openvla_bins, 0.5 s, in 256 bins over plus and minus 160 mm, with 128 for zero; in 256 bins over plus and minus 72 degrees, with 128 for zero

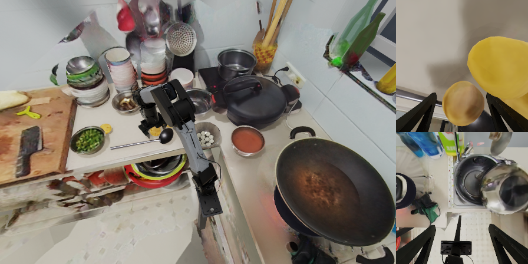R 448 468 242, 42 46 78, 26 77 -59, 92. L -213 0 961, 0 63 78, 77 -50 40, 88. Camera 778, 1 -62 -79

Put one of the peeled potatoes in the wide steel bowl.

128 128 128 128 128 128 255 128 126 126 128 128 129 77
